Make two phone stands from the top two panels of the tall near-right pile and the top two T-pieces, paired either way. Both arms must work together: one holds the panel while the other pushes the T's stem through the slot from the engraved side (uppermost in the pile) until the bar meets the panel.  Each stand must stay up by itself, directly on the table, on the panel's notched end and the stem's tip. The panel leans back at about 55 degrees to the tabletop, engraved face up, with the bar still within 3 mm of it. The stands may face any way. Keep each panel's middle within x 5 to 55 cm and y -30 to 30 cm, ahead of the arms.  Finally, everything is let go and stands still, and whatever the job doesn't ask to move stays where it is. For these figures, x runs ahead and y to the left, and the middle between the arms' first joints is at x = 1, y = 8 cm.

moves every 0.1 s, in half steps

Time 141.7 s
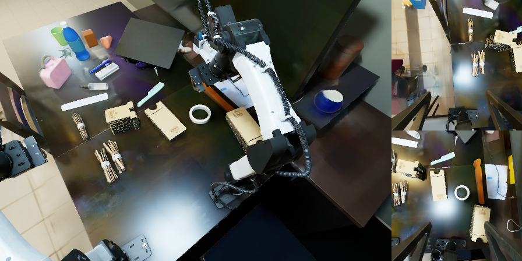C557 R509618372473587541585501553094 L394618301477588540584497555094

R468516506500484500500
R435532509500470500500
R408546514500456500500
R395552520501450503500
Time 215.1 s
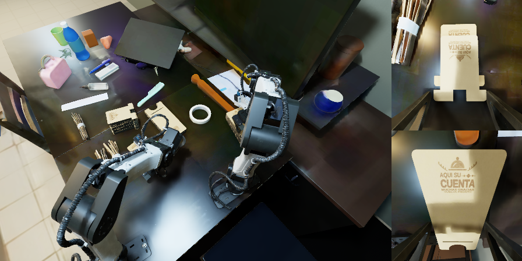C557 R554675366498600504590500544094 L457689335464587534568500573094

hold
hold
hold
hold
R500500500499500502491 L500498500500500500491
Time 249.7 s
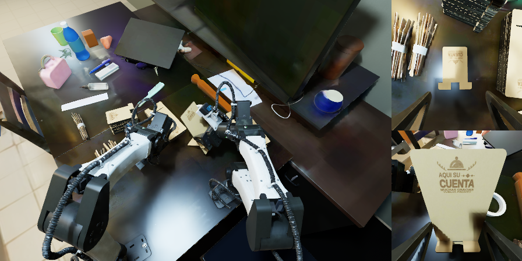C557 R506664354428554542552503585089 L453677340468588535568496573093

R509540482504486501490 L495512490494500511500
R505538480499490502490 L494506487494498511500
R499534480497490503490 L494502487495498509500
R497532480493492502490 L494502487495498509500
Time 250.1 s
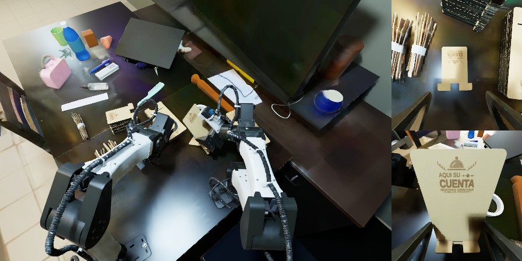C557 R507666354427553543550499587089 L453678341467588535568497573093

R496530482490494503490 L494502487495498509500
R495528483490496503490 L494502487495498509500
R495528483490496503490 L494502487495500507500
R495528483489496502490 L494502487495500507500
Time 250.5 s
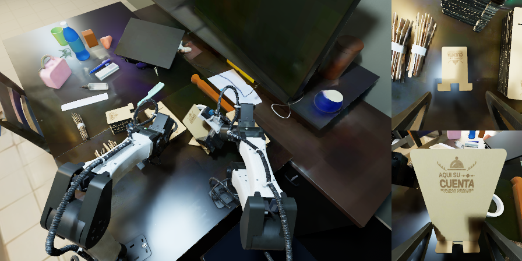C557 R507666354427553543549498587089 L453678341467588535568497573093

R495528483488496504490 L494502487495498507500
R495528483488496504490 L495502485495498509500
R495526483490496503490 L495502485495498509500
R497526484490498503490 L495502485495498509500
R497526484490498503490 L493502485494498506500
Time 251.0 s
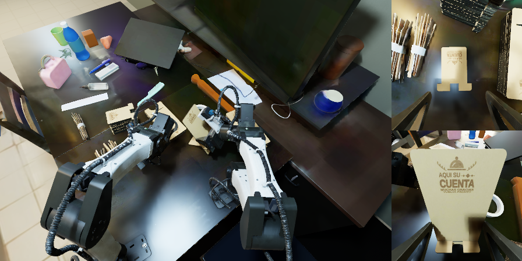C557 R507666354426553543549498587089 L453678341467587536569497573093

R497528484489498502490 L493502485494498506500
R497528484489498502490 L493504485494498506500
R497528484488498504490 L495502485494498506500
R497528484489498502490 L495502485494498506500
R497528484489498502490 L495504485494498506500
R497528484489498502490 L494502487494498506500
R504532484488498504490 L494502487494498504500
R508534484488498504490 L494502487496498505500
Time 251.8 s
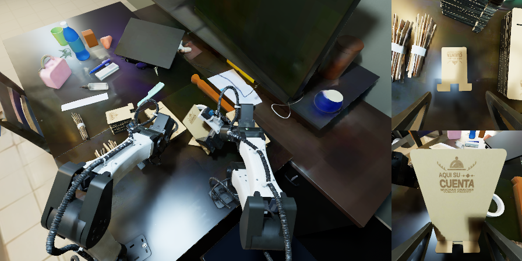C557 R508666354427552543549498587089 L453678341466587536569497573093

R514530486490498503490 L494500487496498505500
R512530483490496503490 L494502487494498504500
R511530481488494504490 L493502485494498506500
R510530478488494504490 L495502485494498506500
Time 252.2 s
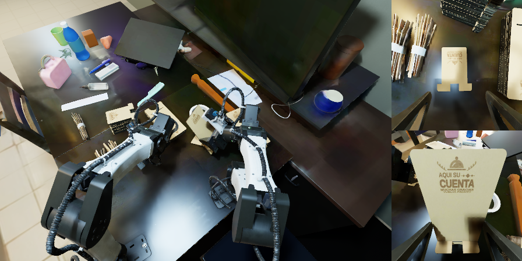C557 R511668355428553544551497586089 L453678341466587536569497573093

R504526478488492504490 L495502485494498504500
R497518478490492505490 L495502485494498504500
R492514480490494505490 L494502487494498504500
R492512482489496507490 L495502485494498504500
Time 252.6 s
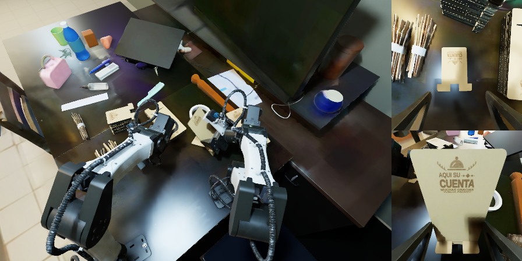C557 R512669354427553543549497587089 L453678341466587536569497573093

R493510483489496507490 L495502485494498504500
R493510483489496507490 L495502485494498504500
R493510483489498507490 L495502485494498504500
R493512485489498507490 L495502485494498504500
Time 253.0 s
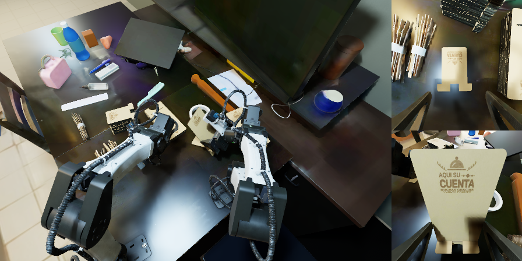C557 R512669354427553543548497587089 L453678341466587536569497573093

R493510485489498507490 L494502487496498505500
R495512485489498507490 L496502488494500504500
R495510485489498507490 L495502490494500504500
R495510485489498507490 L495502490
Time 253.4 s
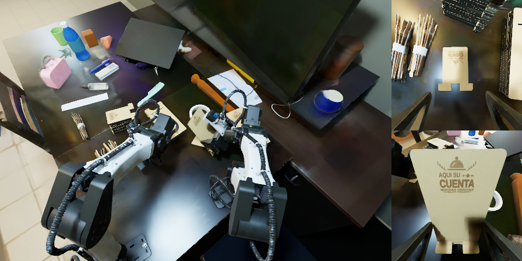C557 R512669354427553543548496587089 L453678340465587535569498573093

R493512485489498507490 L496502492
R495512485489498507490 L496502492
R495512485489498507490 L498502495
R495512485489498507490 L498502495
R495512485489498507490 L498502495
R495512485489498507490 L498500495
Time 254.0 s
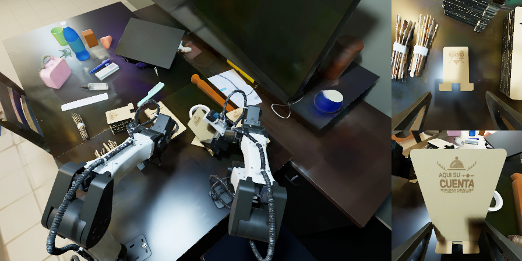C557 R512669354426553542548497588089 L453678340465587535568499573093

R495512485490500505490 L498500495
R495510485490500505490 L498500495
R495510485490500505490
R495512485488500504490
R500512487490500505490
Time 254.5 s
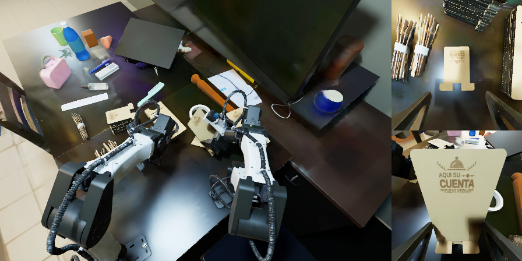C557 R512669354426553542548497588089 L453678340464587534568500573093

R506514489490500505490
R512514491490500505490
R510512491490498505490
R503508491492496504490
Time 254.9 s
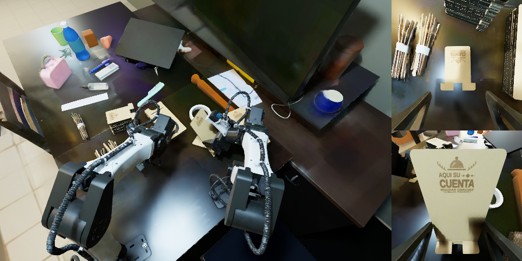C557 R514671354426553542549500587089 L452678339464587533568501573093

R501502492
R498500493
R498500493
R498500495
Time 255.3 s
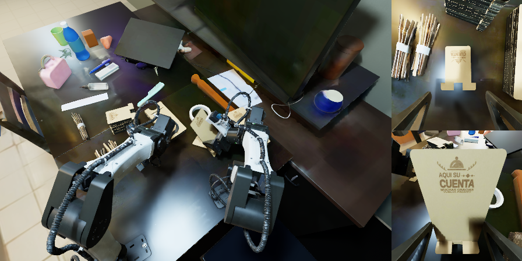C557 R514671354426553542548499588089 L452678339464587533568501573093

R498500495
R498500493
R498500495
R498500495
R498500493
R498500493
R498500493
R498500493
R498500495495498502514
R499500496495500502506
R499500497497500501505
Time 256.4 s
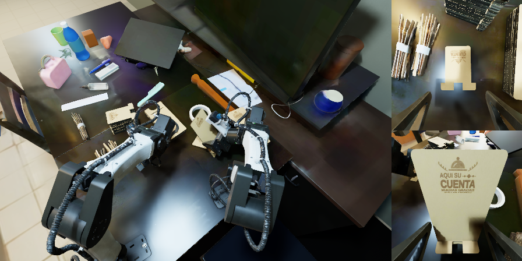C557 R514671353426553540548500588093 L452678339464587533568501573093

hold
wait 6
R519486490
R536472481
R545472488488502492500
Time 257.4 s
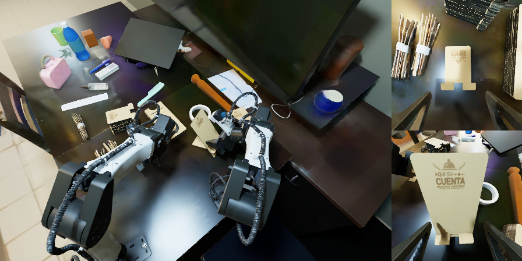C557 R519668354428554544552500585094 L452678339464587533568501573093

R534486489476500483500
R527498490466500477500
R534510493458508470500
R544514497454514469500
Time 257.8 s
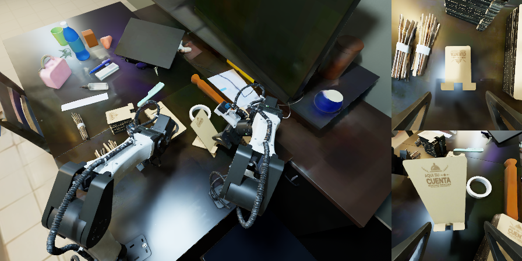C557 R524664356434565538553505584094 L452678339464587533568501573093

R547518498450520467500
R553518500450524467500
R555518501451526465500
R559516502453528464500
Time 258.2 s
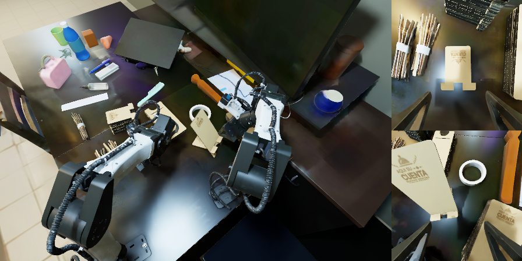C557 R531664359448580530562512577094 L452678339464587533568501573093

R561514503454528462500
R563512503457530461500
R567510503459530460500
R569508503460532458500
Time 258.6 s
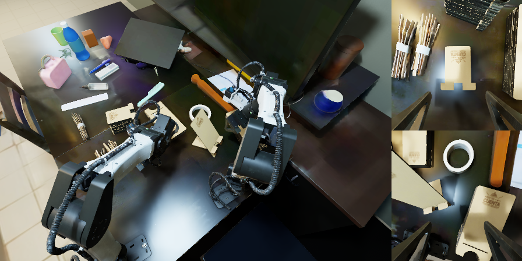C557 R539663362464591522574513566094 L452678339464587533568501573093

R571506504462532457500
R571506504462534457500
R573504505465534456500
R564516500469528461500
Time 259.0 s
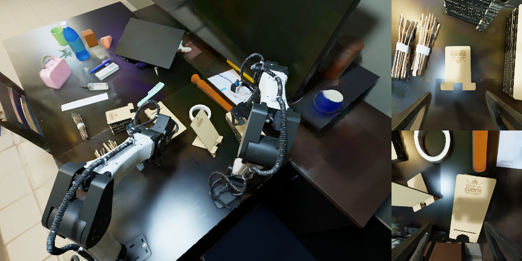C557 R548662367482598513584508554094 L452678339464587533568501573093

R553526495476522466500
R538532488480516474500
R531528492485514478500
R525526496488510481500
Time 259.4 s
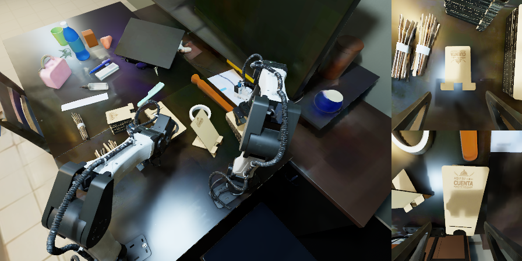C557 R552665366492599506588505546094 L452678339464587533568501573093

R522524497492508482500
R520522499493504485500
R517518500494504487500
R514518497493502489500
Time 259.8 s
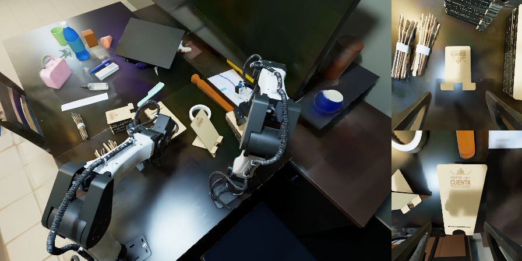C557 R553665367493600505589504545094 L452678339464587533568501573093

R512518496493502489500
R512516496495502490500
R511516498495502490500
R511516498495502490500
R512516496495502490500
R512516496495502490500
R512516496495502490500
R512516496495502490500
R512516496495500490500
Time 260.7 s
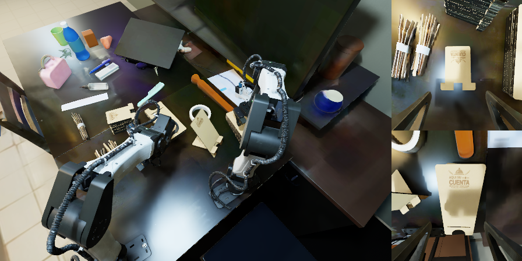C557 R553666367495600505590503544094 L452678339464587533568501573093

R510516495494500492500
R506512496494500494500
R504510495496500494500
R502510494
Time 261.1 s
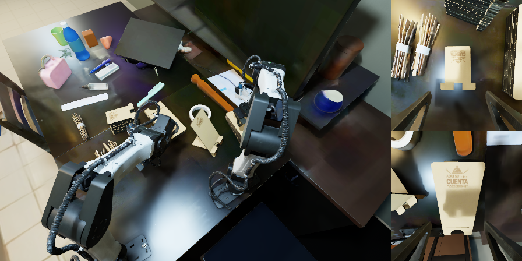C557 R554666367497600504590501544094 L452678339464587533568501573093

R502508494
R502508494
R502508494
R501508496
R501508496
R502508494
R502508494
R502508494
R502508494
R502526494 L500512500
R502540494 L500522500503500499500
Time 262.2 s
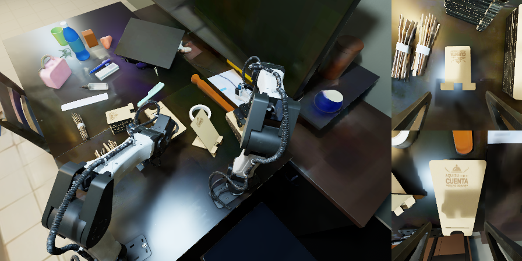C557 R554668366498600503590501544094 L453678339464587533568501573093

R501546496 L500530500
R503540503 L499536497
R504526508 L498534495
R503512510 L496534492
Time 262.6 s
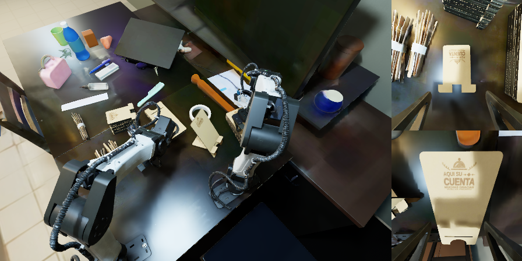C557 R554674365498600502590501544094 L453681340464587534568500573093

R502506507 L496532492
R501504503 L496534492
L496536492500498500500
L496536492
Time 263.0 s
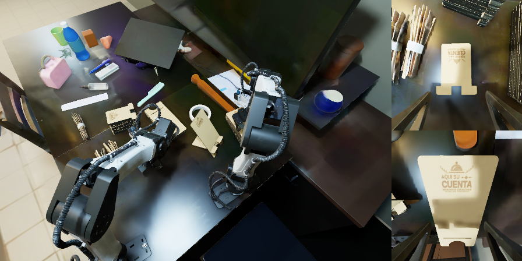C557 R554674366498600503590500544094 L453684340464587534568500573093

L496536492
R501504498 L496528492
L496522492
L495518490
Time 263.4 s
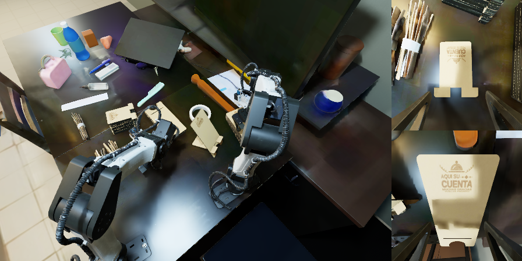C557 R554674366498600503590500544094 L453686340464587535568499573093

L495518490
L496516488
L495516490
L495516490
L495516490
L495516490
L495516490
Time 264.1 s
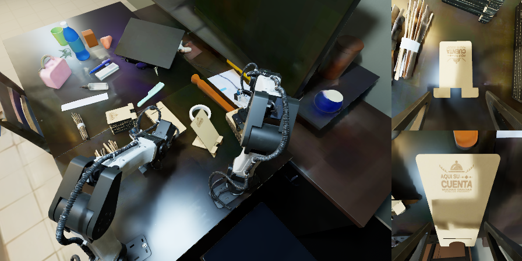C557 R554675366499600503590500544094 L453686340464587535568499573093

L495514490
L498508495
L499504497
hold
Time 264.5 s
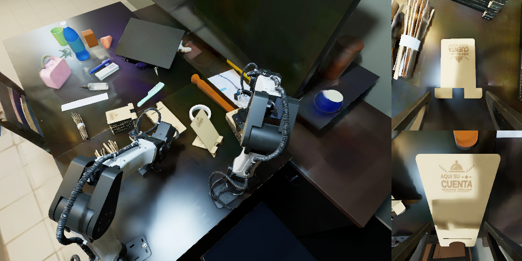C557 R554675366499600503590500544094 L452687339464587534568499573093

hold
hold
hold
hold
hold
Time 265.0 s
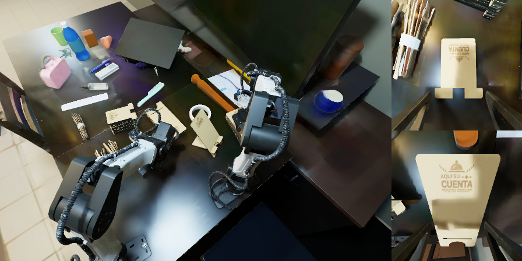C557 R554675366499600503590500544094 L452688339464587534568499573093

R500506500 L499506502
R498512499 L499510502
R498512499 L499512502
R499508502 L499510502
R501502504 L501504503
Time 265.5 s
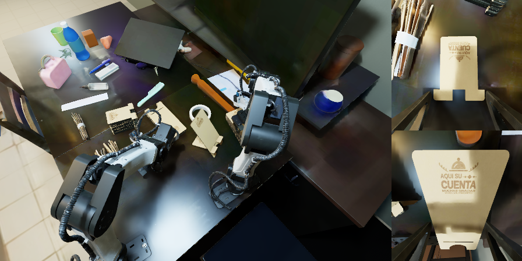C557 R554676366498600502590501544094 L452689339464587534568500573093

hold
hold
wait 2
R500498500500500500491
R500498500500500500491 L500502500
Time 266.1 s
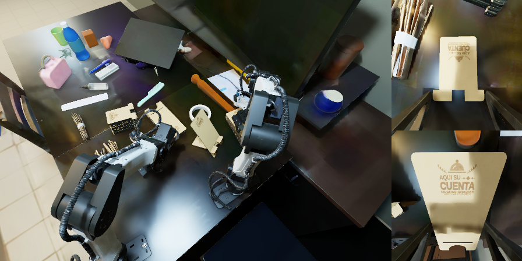C557 R554676366499600503590500544090 L452690339464587534568500573093

R500498500500500500482
R500498500500500500482
R500498500500500500491
R500498500500500500491
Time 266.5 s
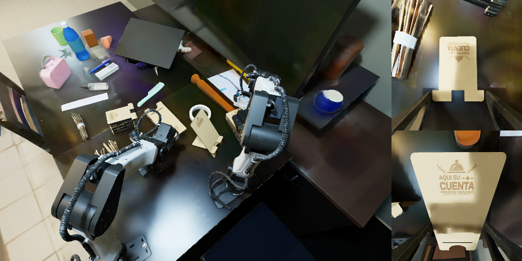C557 R554676366499600503590500544089 L452690339464587534568499573093

R500498500500500500491
hold
L500500500502502501491
L500498500502502501491
L500498500500500500482
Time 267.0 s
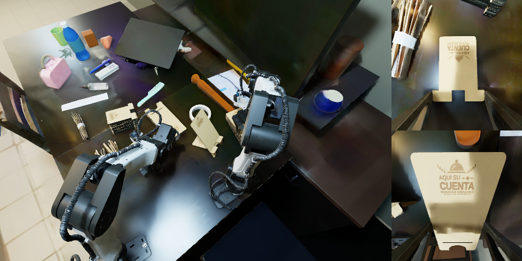C557 R554676366499600503590500544089 L452690339464586535568499573088

L499498497498500499482
L499498497498500499482
L499498497498500499491
L499498497498500499491
